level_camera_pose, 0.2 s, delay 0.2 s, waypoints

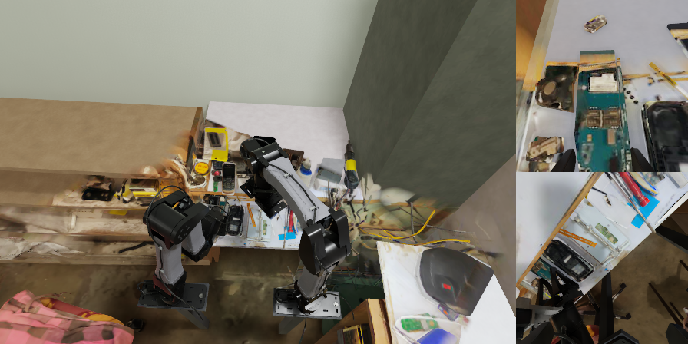R 35 810 420, 0 100 -1, 64 -1 -77, 92. L -131 1014 480, 10 60 79, 99 0 -12, 48. Camera 1029, 2 83 56, 100 -3 0
R509703355500600499564499423092 L467753370510560579599500488048

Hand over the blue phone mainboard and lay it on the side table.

R509702355501600500564499423092 L468750363509565575599503486037
